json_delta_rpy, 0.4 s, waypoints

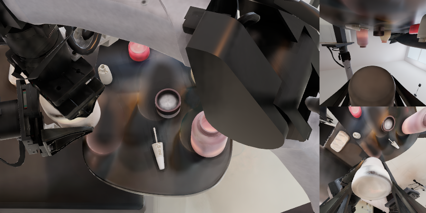R 298 72 794, 0 -2 -100, -89 -46 1, 80. L 297 64 732, -11 -98 -14, 99 -11 -1, 70. Camera -5 9 1328, 40 -9 -91, -32 -95 -5

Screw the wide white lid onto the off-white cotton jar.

{"right": {"position": {"x": 0.4, "y": 0.0, "z": 1.7}, "rotation": {"roll": -0.1, "pitch": 0.0, "yaw": 0.3}, "grip": 0.80}, "left": {"position": {"x": -3.0, "y": 4.2, "z": -9.6}, "rotation": {"roll": 2.2, "pitch": 0.6, "yaw": -0.7}, "grip": 0.70}}
